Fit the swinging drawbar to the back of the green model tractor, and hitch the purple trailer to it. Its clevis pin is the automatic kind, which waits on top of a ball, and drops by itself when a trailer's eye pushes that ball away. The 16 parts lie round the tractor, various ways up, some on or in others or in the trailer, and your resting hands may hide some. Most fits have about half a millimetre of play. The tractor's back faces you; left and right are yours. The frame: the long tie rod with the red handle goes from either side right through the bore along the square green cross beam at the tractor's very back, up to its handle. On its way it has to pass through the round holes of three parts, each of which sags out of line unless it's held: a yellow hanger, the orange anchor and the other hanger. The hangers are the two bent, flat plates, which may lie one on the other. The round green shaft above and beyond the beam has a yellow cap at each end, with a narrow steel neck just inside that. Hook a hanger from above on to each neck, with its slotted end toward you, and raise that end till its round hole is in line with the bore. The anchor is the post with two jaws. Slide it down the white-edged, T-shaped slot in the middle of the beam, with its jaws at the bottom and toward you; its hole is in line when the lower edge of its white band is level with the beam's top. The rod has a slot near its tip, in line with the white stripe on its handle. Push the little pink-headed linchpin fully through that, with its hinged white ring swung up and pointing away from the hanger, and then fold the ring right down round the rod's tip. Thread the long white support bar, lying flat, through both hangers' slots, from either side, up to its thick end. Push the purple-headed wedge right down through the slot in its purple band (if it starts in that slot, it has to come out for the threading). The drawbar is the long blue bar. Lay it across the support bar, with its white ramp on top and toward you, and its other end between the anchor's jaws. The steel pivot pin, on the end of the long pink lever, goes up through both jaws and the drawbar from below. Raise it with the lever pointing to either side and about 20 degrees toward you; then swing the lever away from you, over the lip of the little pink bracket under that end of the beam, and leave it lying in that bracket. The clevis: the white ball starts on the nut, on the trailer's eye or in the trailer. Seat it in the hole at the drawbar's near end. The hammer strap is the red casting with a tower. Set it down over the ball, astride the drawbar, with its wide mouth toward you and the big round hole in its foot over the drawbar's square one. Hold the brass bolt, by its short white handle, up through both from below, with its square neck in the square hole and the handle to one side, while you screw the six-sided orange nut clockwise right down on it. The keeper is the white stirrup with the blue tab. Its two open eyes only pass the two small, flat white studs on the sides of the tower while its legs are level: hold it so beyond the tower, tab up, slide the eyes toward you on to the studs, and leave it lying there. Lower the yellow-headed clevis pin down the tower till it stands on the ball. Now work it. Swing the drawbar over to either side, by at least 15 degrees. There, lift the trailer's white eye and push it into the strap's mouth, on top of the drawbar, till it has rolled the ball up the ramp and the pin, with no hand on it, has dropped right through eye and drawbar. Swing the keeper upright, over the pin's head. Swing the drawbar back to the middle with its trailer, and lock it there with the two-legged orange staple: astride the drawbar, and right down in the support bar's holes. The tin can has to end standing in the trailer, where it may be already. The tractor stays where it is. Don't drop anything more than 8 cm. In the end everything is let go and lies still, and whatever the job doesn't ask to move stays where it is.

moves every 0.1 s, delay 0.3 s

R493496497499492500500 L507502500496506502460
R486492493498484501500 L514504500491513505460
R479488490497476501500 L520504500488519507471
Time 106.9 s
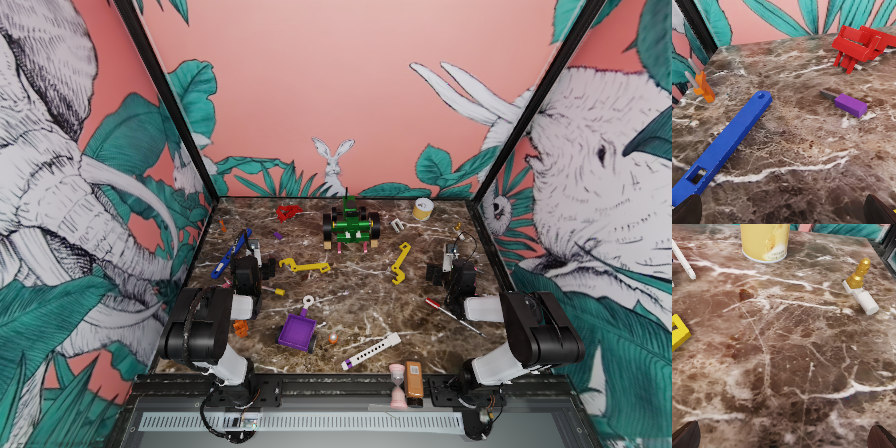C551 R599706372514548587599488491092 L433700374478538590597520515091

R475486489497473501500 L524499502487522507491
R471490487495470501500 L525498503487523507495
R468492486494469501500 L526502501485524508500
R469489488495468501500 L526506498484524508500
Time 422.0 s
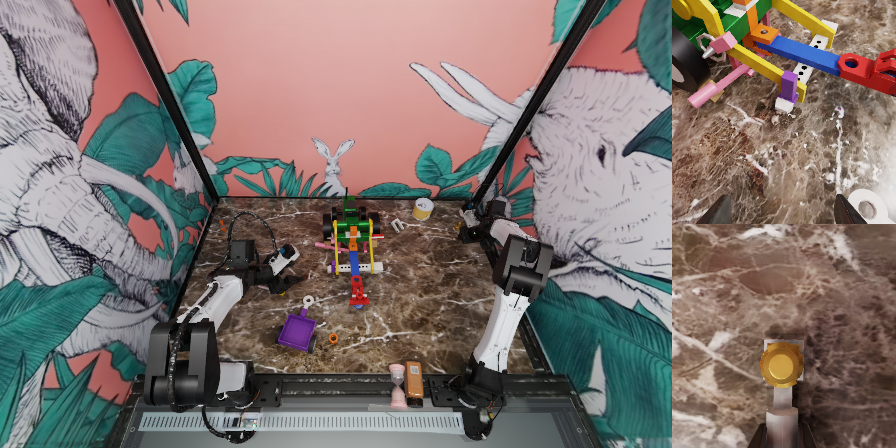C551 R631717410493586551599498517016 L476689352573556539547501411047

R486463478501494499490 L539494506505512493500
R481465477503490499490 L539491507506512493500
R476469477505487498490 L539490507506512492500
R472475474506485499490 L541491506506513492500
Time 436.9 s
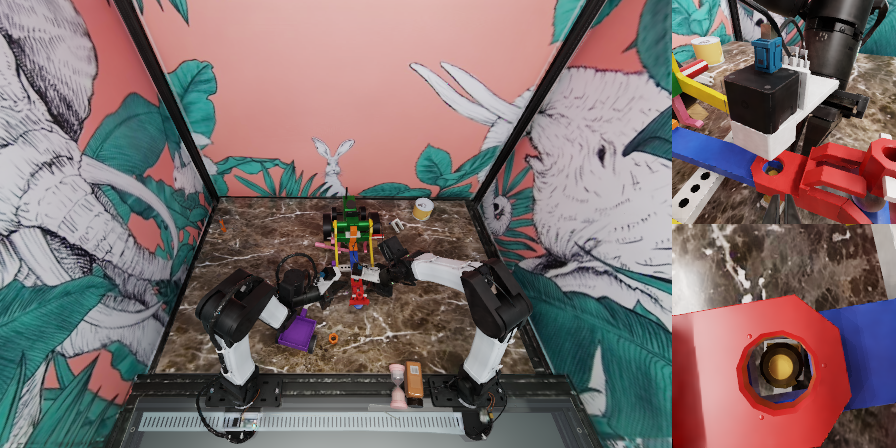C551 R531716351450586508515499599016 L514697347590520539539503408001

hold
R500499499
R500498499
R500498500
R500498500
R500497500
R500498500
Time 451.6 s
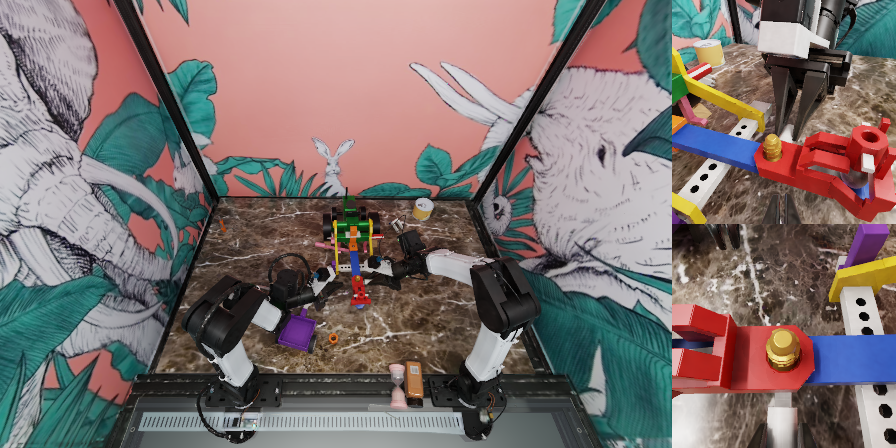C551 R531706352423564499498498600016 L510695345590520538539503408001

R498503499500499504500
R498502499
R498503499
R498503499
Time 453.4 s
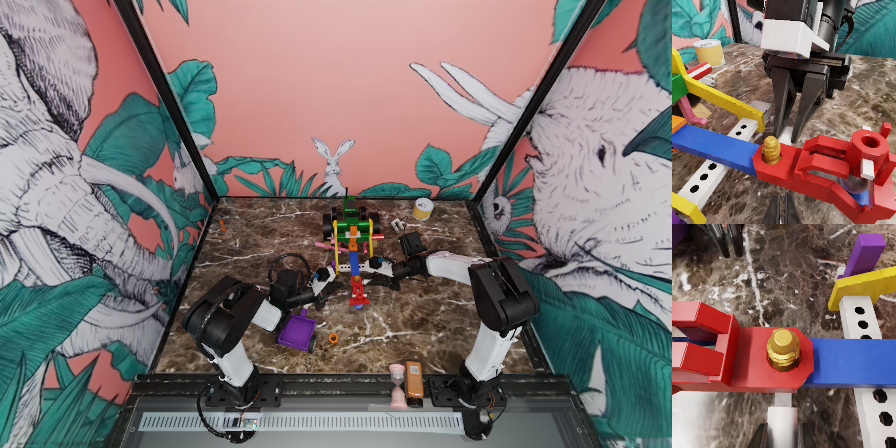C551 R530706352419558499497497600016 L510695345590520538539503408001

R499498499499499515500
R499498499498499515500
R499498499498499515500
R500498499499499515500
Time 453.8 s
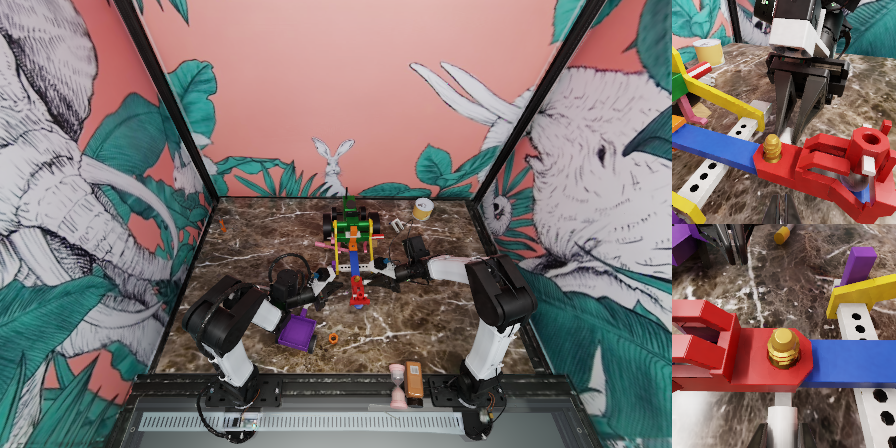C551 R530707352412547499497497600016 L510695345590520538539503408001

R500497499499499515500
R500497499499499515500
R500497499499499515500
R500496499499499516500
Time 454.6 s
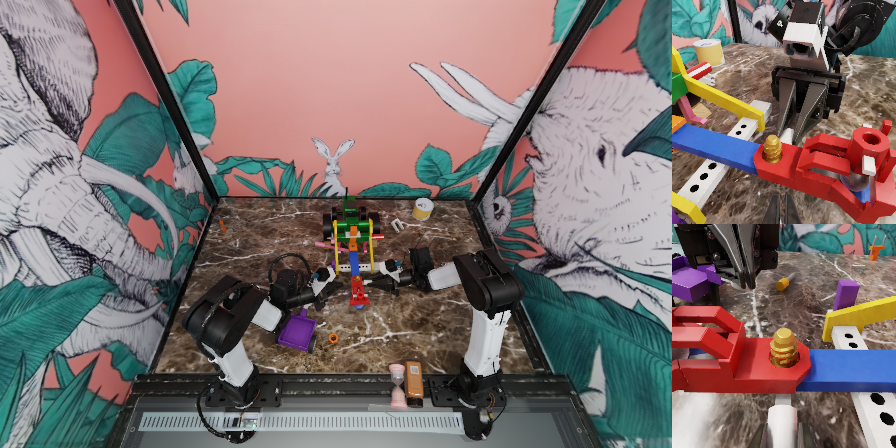C551 R530707352402520498497498600016 L510695345590520538539503408001

R500496500
R500496500
R500497500
R500497500
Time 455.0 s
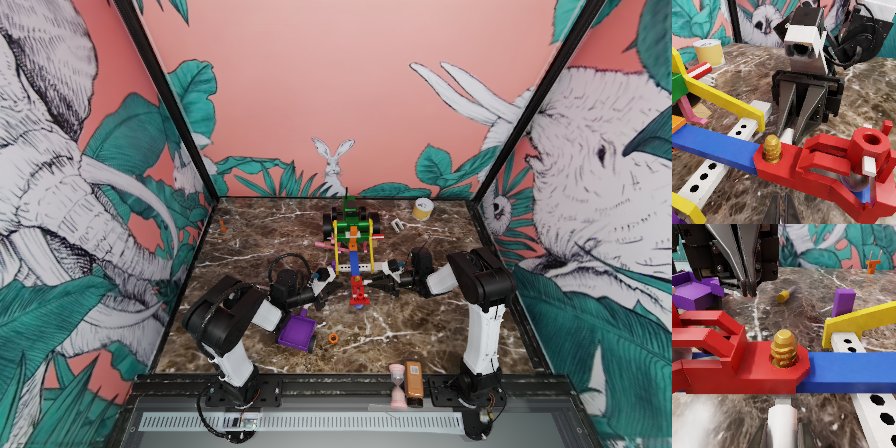C551 R530707352401514497497500600016 L510695345590520538539503408001

R500498500
hold
hold
hold
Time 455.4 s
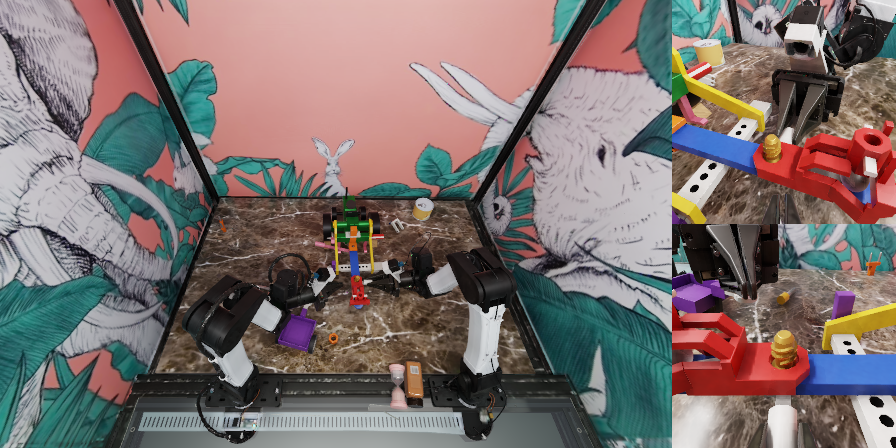C551 R530706352401513497497500600016 L510695345590520538539503408001

hold
hold
R501500500500501500490 L499493494495496504540
R501500500 L499486488489492508540
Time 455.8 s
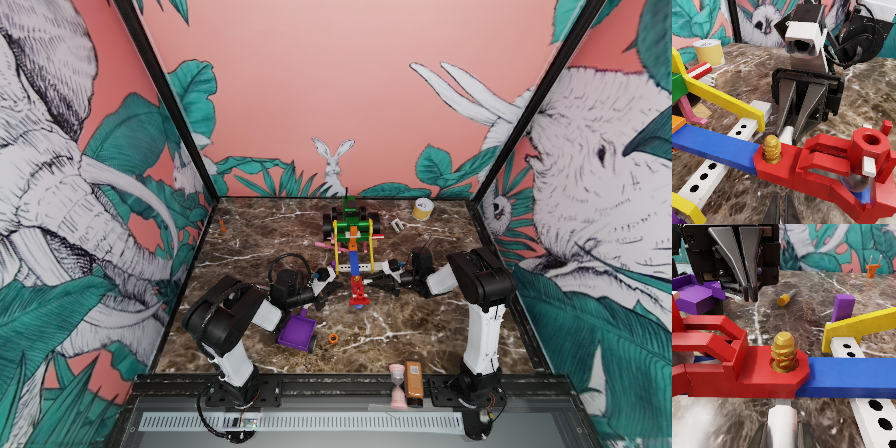C551 R530706352401512497496499600016 L510695345590520538539503408001

R501499500 L497482484485488511530
R499498500 L496489482480486514510
L493506485475483517505
L490515486472482519500
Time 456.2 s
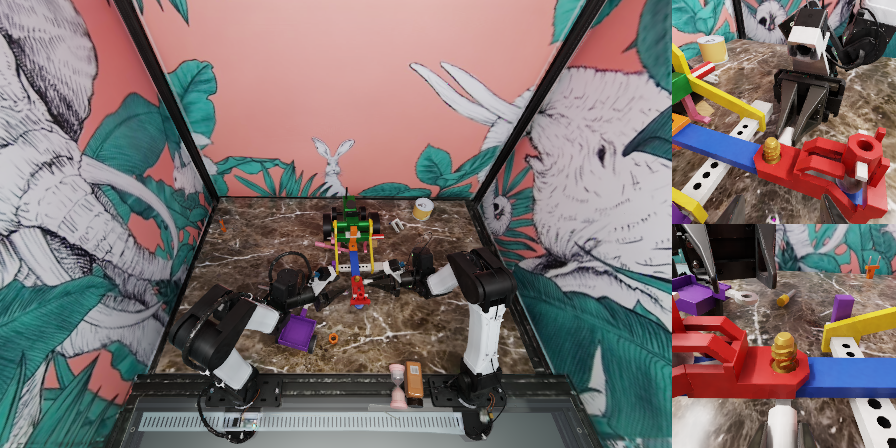C551 R530706352401512497497499600016 L510690343588523541542502409044

L488517484472481519500
L486514484474481519500
L486512483476481519500
L485510483477481518500
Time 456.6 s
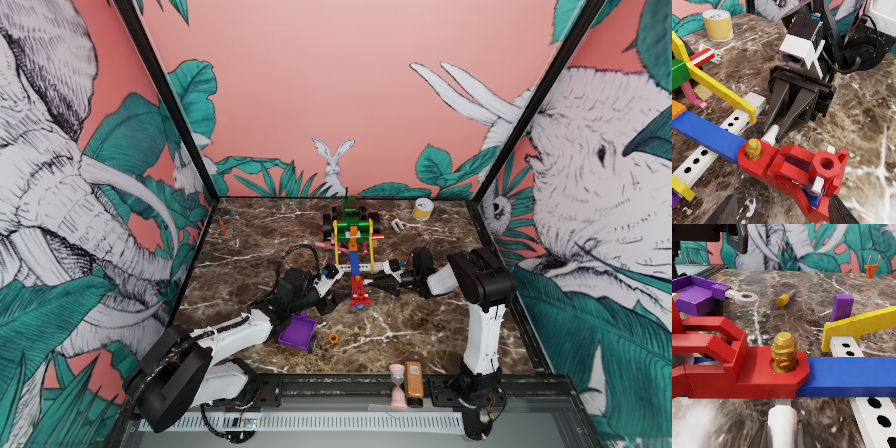C551 R530706352401512497497499600016 L511686337580540545552493415051

L484510482478480518500
L483509481478480517500
L484511481479481517500
L483514481479481518500
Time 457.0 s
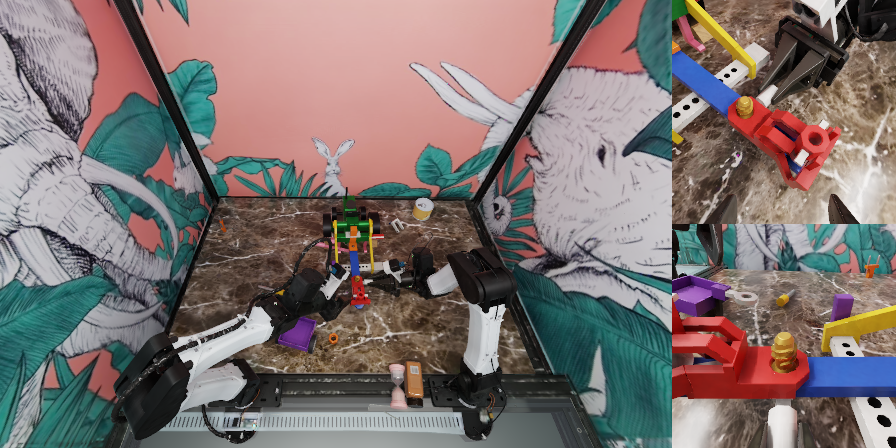C551 R530706352401512497497499600016 L511688332565562544565485425051

L483515480479481518500
L483514480480481518500
L483514479480481517500
L483514479481482517500
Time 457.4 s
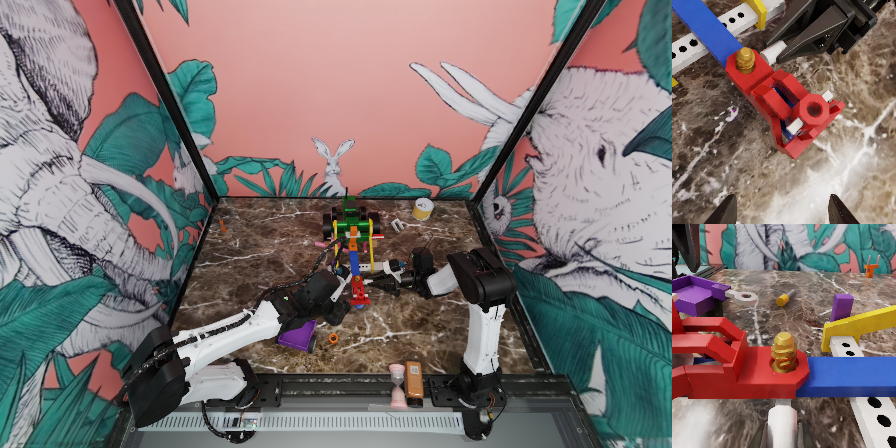C551 R530706352401512497497499600016 L509691326549578539577482439051

L483515478481482518500
L484515477481482518500
L484516477481483517500
L483515478483484516500
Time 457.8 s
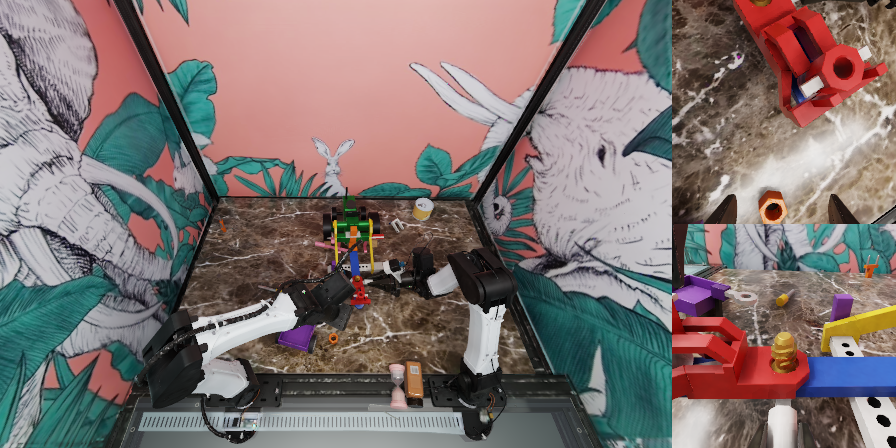C551 R530706352401512498497499600016 L508696321531591528588484455051

L485511481486487513500
L488508483488490511500
L490505486491492509500
L491504487492493508500
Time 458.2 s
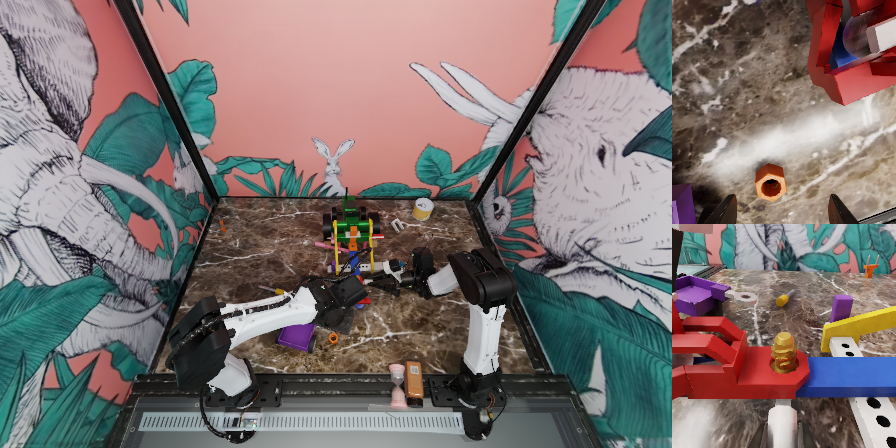C551 R530706352401512498497499600016 L506702315514598515595491470051

L492504487493494507500
L492503488493495507500
L493503489493495507500
L493503489493495507500
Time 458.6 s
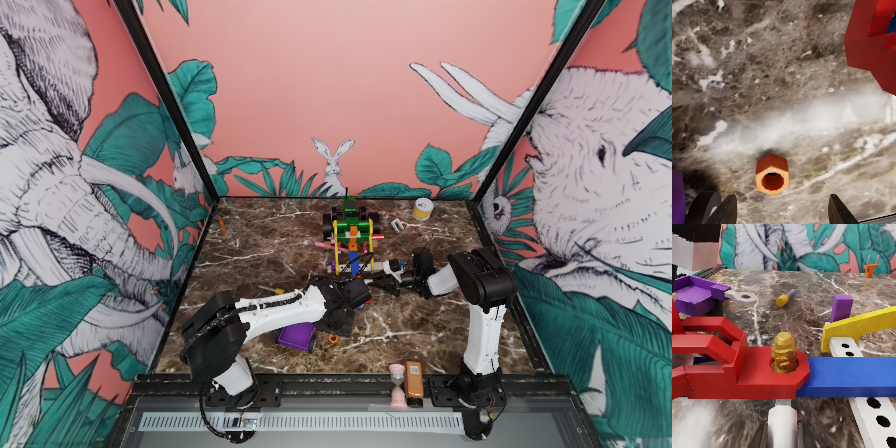C551 R530706352401512498497499600016 L505706313507599508597495478051

L493500491494496506500
L492498491496498505500
L493495493497499504500
L493495494498499504500
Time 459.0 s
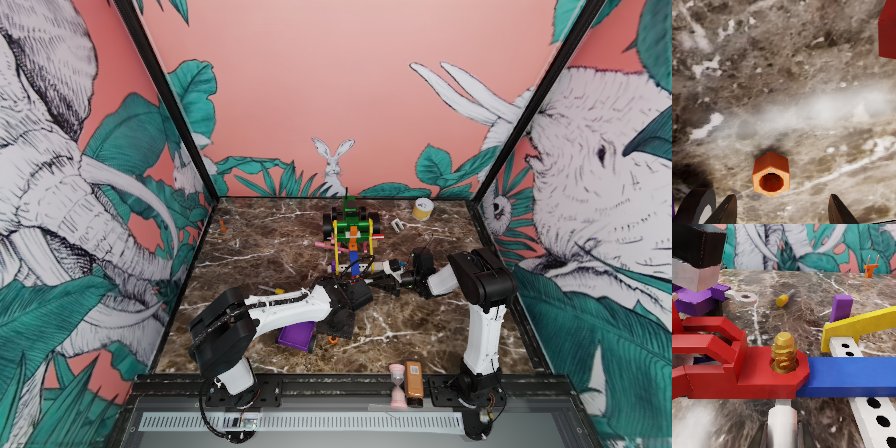C551 R530706352401512498497499600016 L505708311504600503598497482051

L493495494498499504500
L493495494498499504500
L493495494498499504500
L494496496498500503500
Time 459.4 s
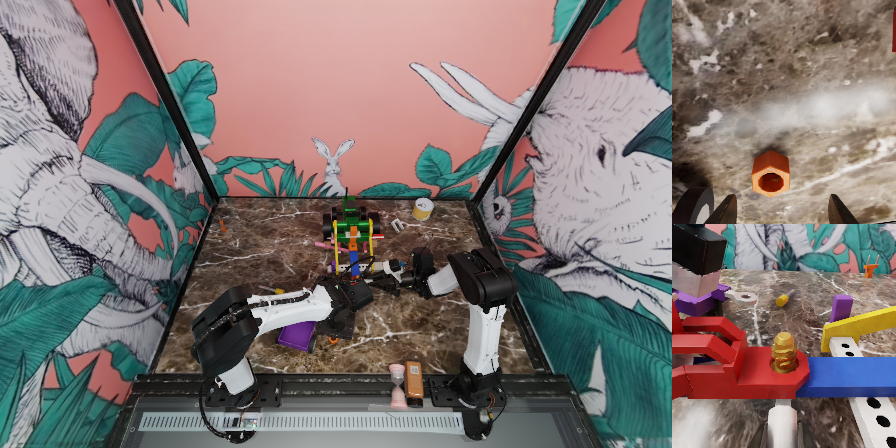C551 R530706352401512498497499600016 L505709311503600502599497483051

L495498497
L497499499
hold
hold
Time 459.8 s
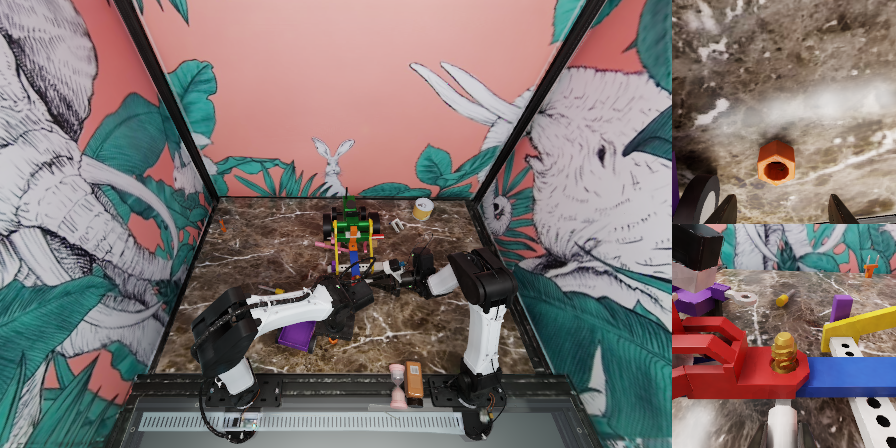C551 R530706352401512498497499600016 L503708310500600500599500484051

hold
hold
L501507500501500499500
L500514500
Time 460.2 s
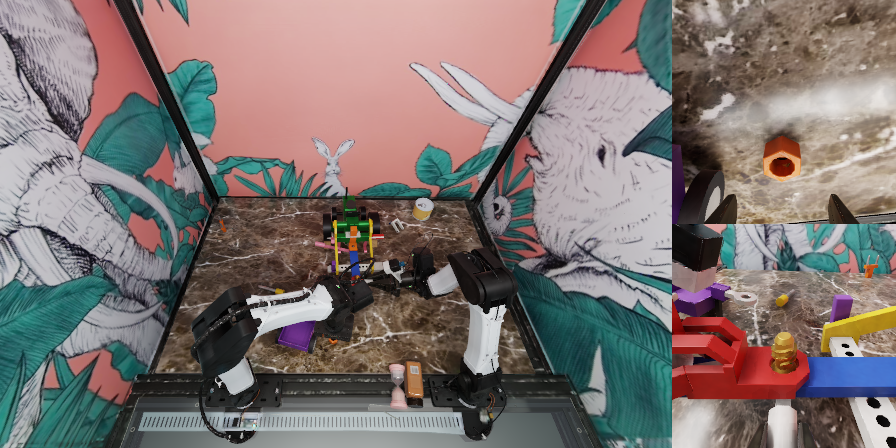C551 R530706352401512498497499600016 L503707309499600500599501484051

L500518500502500499500
L498519499
L499517500
L500516501
L500517500
L499518500
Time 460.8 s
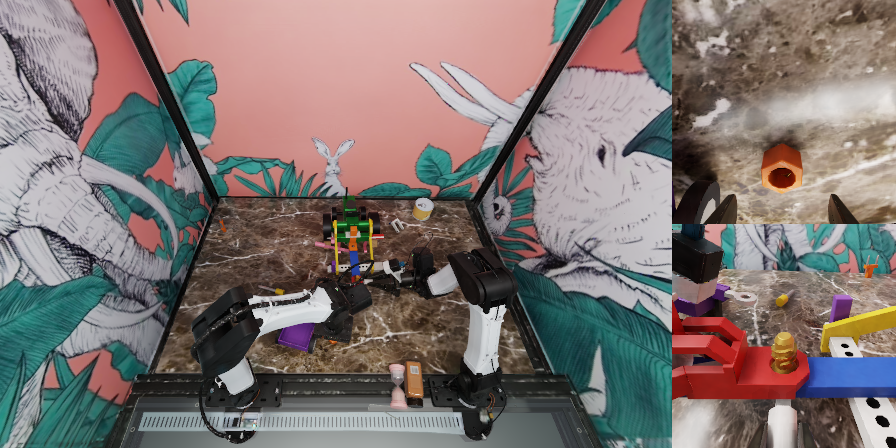C551 R530706352401512498497499600016 L503710309500600500599500484051

L498518500
L498517500
L498513500
L498510500
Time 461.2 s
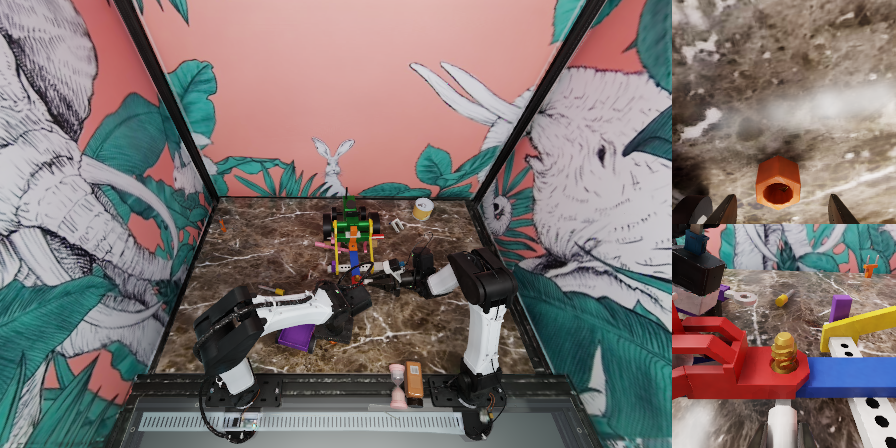C551 R530706352401512498498499600016 L503713309501600501599499484051

L497509499
L496509499
L496508499
L496507499
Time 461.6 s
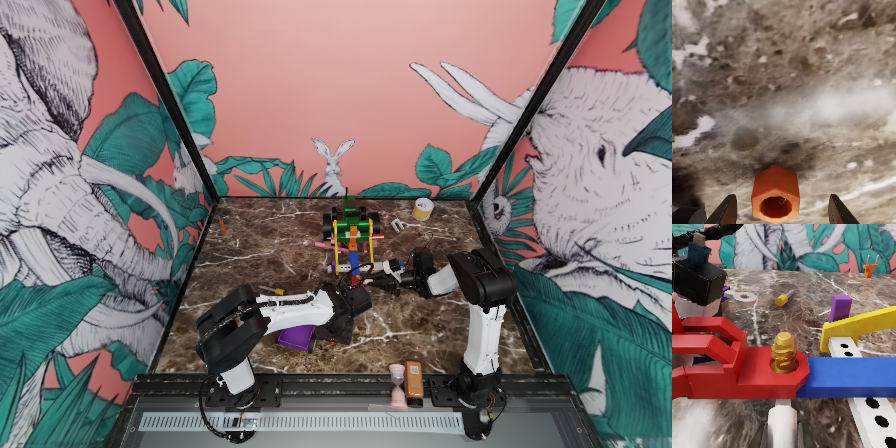C551 R530706352401512498498499600016 L504715309502600501599499484051

L498504500
L499502501
hold
hold
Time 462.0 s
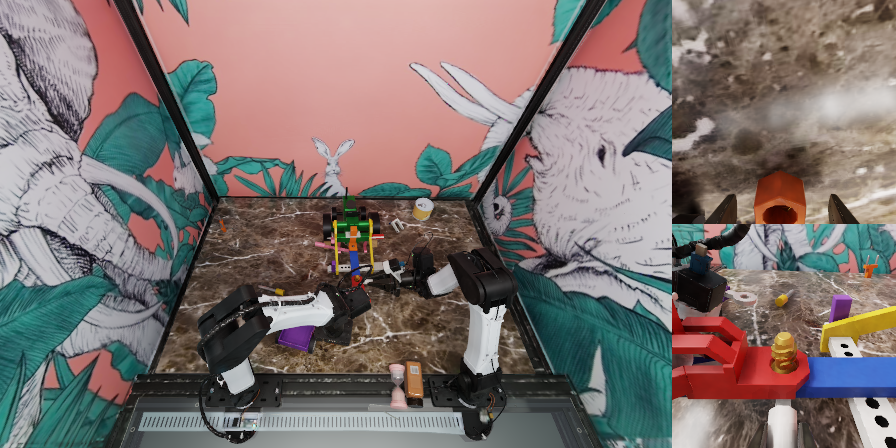C551 R530706352401512498498499600016 L503717309501600501599500484051

hold
hold
L500500499501500500460
L500500499500500500460
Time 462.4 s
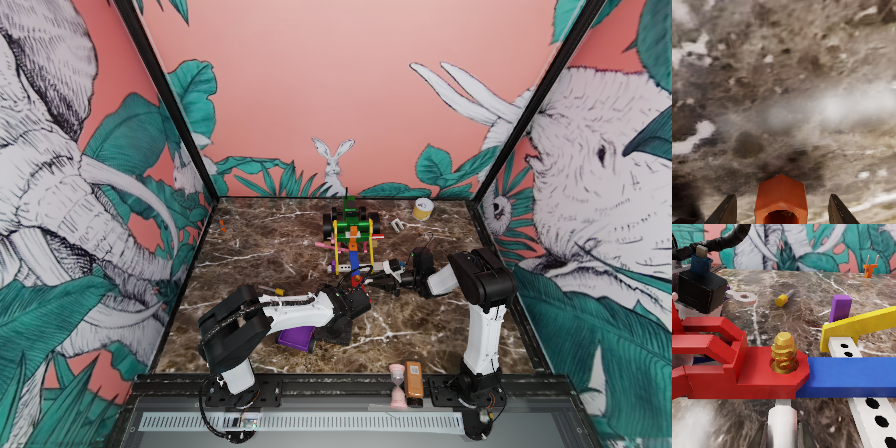C551 R530706352401512498498499600016 L503717309500600501599500484051

L500500499500500500468
L500499500500500500475
L500499500500500500475
L500499500500500500475
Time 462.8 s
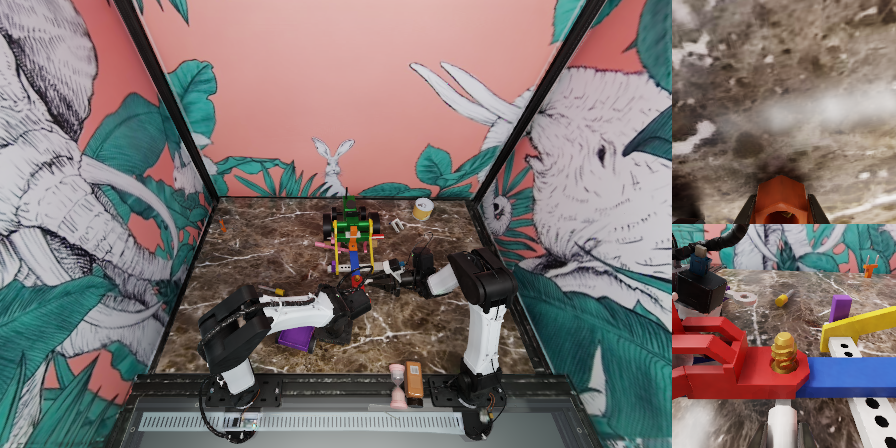C551 R530706352401512498498499600016 L503717309500600502599500484026

L500499500
L500499500
L500499500
hold
L500487499
L500474499
L496460506500494500490
L495449514501489498490
L494452521501482498490
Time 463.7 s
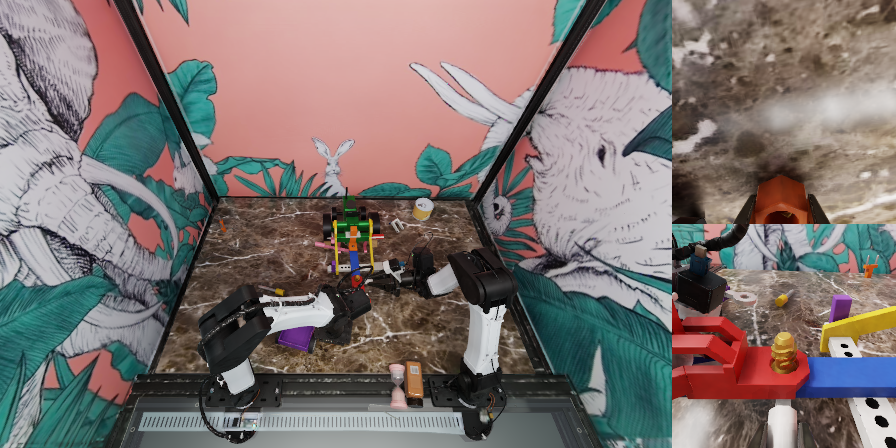C551 R530706352401512498498499600016 L502717309499600501599501484026

L491460525500477500490
L492469526499475501490
L495473525498474501490
L498478526498474502490
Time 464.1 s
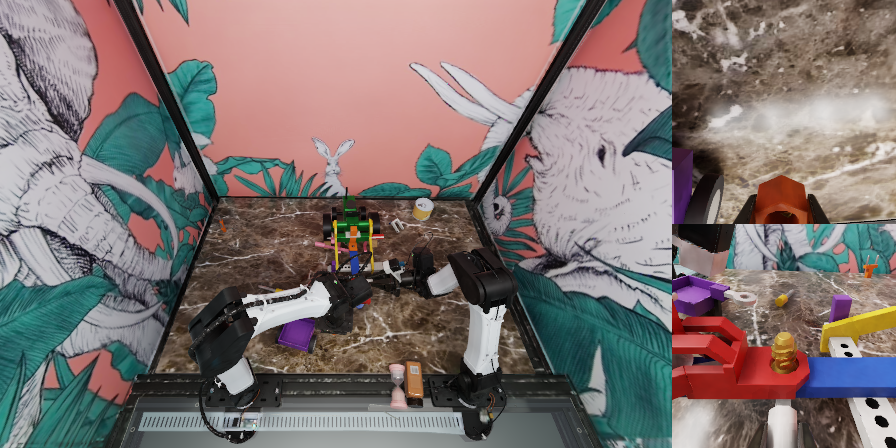C551 R530706352401512498498499600016 L503704314501600503600499495026

L500481525498473502490
L501482525498473502490
L502483525498473501490
L503485526498472501490
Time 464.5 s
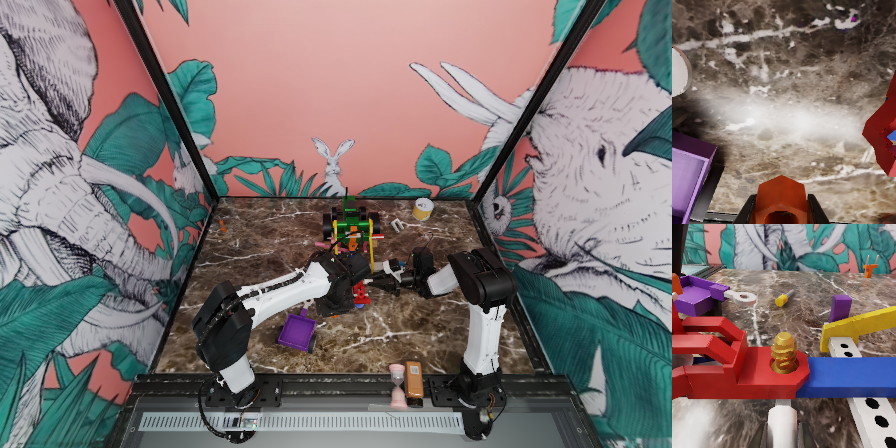C551 R530706352401512498498499600016 L504695323502600503598498520026

L504487525498472501490
L506489524498472501490
L507491524498472501490
L508493523498472501490
